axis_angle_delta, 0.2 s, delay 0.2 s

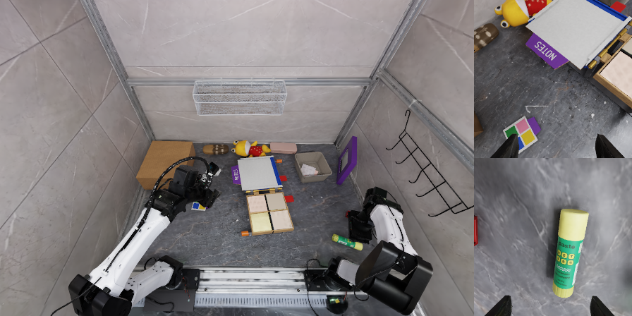R 162 -414 88, 3 -8 -100, -96 28 -5, 65. L 272 156 240, 58 -43 -69, -63 -77 -5, 65. Camera -122 54 892, 65 1 -76, 1 -100 0

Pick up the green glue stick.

right position: -1.5 0.1 -0.2; rotation: -0.13 0.70 -0.70 3.8; gripper: 6.5
left position: 0.2 1.5 -0.8; rotation: 0.03 0.44 0.90 16.8; gripper: 6.5
